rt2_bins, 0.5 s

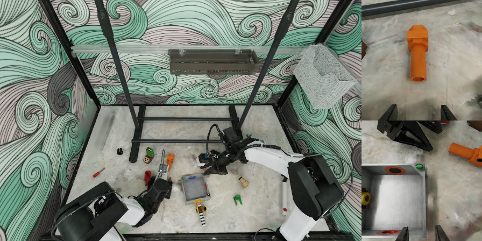R 276 -41 87, -12 69 -71, 98 17 0, 25. L 265 138 27, 79 -21 -57, -26 -97 -1, 45. Camera -52 74 844, 63 -1 -78, -1 -100 1

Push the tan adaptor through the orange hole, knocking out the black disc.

0 128 128 128 128 128 128 189 128 128 128 128 127 127 138
